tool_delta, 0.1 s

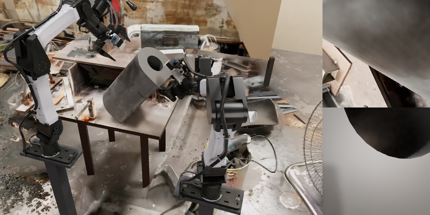R 25 633 1059, -72 32 62, 55 -28 79, 83. L -164 530 1160, 60 78 20, -61 60 -52, 92. Camera 845, 0 57 82, 100 0 0

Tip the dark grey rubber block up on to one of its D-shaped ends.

R477498506496490512499 L500500500500500500501
